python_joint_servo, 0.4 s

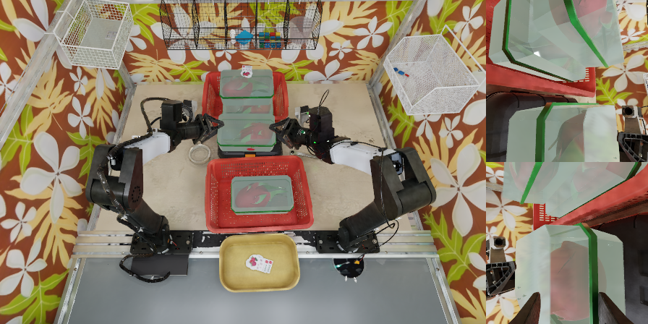R joints 20 88 43 16 -32 59, 359 -81 145, 51 75 -42, -3 -48 -88, 49. L joints -9 91 49 5 45 -46, 376 125 145, 43 -79 -43, -2 -49 87, 49. Camera -185 27 887, 49 1 -87, 0 -100 -1
right.servo_j([0.346, 1.535, 0.742, 0.281, -0.558, 1.034])
right.gripper.move(0.049)
left.servo_j([-0.155, 1.590, 0.848, 0.086, 0.793, -0.804])
left.gripper.move(0.049)

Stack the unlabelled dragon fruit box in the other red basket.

right.servo_j([0.343, 1.525, 0.741, 0.250, -0.605, 1.025])
right.gripper.move(0.044)
left.servo_j([-0.153, 1.588, 0.857, 0.035, 0.846, -0.781])
left.gripper.move(0.043)
